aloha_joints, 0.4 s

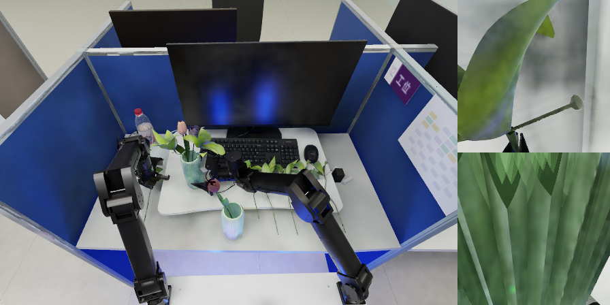R joints 42 138 98 25 -41 -13, 397 209 105, 10 97 -21, 100 -10 -1, 72. L joints 15 120 98 -67 -5 20, 384 400 49, -6 6 -100, -14 -99 -5, 3. Camera -114 72 854, 64 0 -77, -2 -100 -2
[0.254, 2.103, 1.702, -1.171, -0.084, 0.352, 0.04, 0.739, 2.410, 1.704, 0.433, -0.707, -0.223, 0.82]

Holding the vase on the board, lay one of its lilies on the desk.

[0.255, 2.126, 1.670, -1.143, -0.089, 0.344, 0.00, 0.739, 2.410, 1.704, 0.433, -0.707, -0.223, 0.75]
